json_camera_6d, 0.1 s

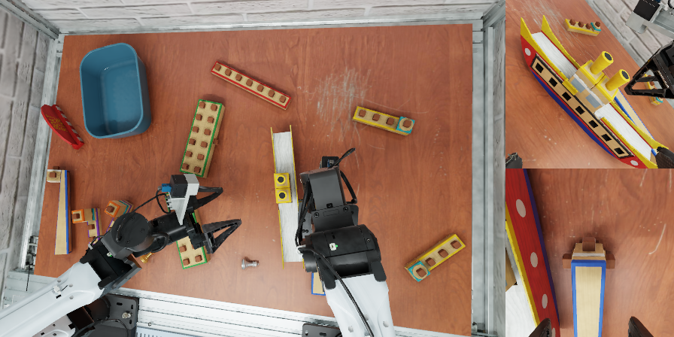R 145 89 579, 16 -6 98, 99 4 -16, 56. L -56 80 582, 90 -34 27, 42 57 -71, 93. Camera 696, -17 -10 -98
{"right": {"position": [0.145, 0.089, 0.579], "rotation": [0.028, -0.998, -0.061, 0.986, 0.038, -0.162], "gripper": 0.056}, "left": {"position": [-0.056, 0.080, 0.582], "rotation": [-0.086, -0.752, -0.654, 0.422, 0.567, -0.708], "gripper": 0.093}}

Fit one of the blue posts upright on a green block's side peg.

{"right": {"position": [0.143, 0.131, 0.567], "rotation": [0.029, -0.999, -0.028, 0.985, 0.034, -0.171], "gripper": 0.057}, "left": {"position": [-0.078, 0.068, 0.595], "rotation": [-0.014, -0.789, -0.615, 0.571, 0.499, -0.653], "gripper": 0.094}}
